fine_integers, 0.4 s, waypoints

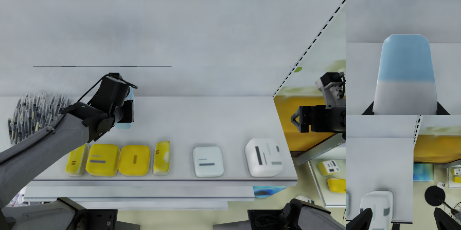R 260 -357 201, 48 3 -88, 2 -100 -2, 88. L 340 203 122, 62 1 -78, 1 -100 -1, 52. Camera -17 31 715, 49 0 -87, 0 -100 0
25982,-35690,20119,-30181,-221,-7764,8770,34024,20331,12158,-29562,-169,-10314,5223

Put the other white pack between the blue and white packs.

25988,-35690,20124,-30181,-222,-7764,8873,28317,5101,14969,-29121,-711,-11088,1158
